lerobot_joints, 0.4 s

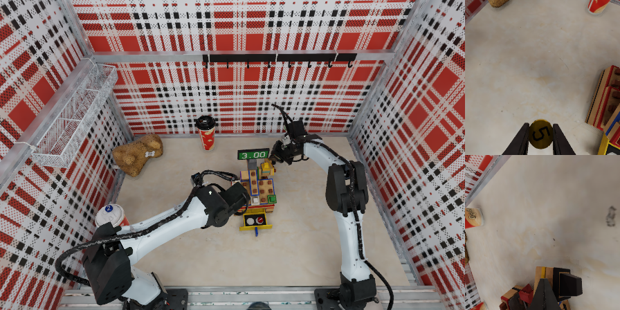R joints 11 138 115 -37 -26 38, 550 -117 73, 35 52 -78, -22 -76 -61, 0. L joints -51 86 68 -65 -42 -77, 261 157 181, 58 33 -74, 48 -87 -1, 23. Camera -122 57 899, 64 0 -77, -1 -100 -1
{"right_j1.pos": 11.1, "right_j2.pos": 138.0, "right_j3.pos": 114.8, "right_j4.pos": -37.2, "right_j5.pos": -26.2, "right_j6.pos": 38.2, "right_grip.pos": 0, "left_j1.pos": -51.2, "left_j2.pos": 85.5, "left_j3.pos": 68.1, "left_j4.pos": -64.9, "left_j5.pos": -41.6, "left_j6.pos": -77.3, "left_grip.pos": 25}

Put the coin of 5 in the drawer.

{"right_j1.pos": 11.1, "right_j2.pos": 138.0, "right_j3.pos": 114.8, "right_j4.pos": -37.2, "right_j5.pos": -26.2, "right_j6.pos": 38.2, "right_grip.pos": 0, "left_j1.pos": -60.0, "left_j2.pos": 92.2, "left_j3.pos": 71.2, "left_j4.pos": -61.4, "left_j5.pos": -43.4, "left_j6.pos": -78.8, "left_grip.pos": 12}
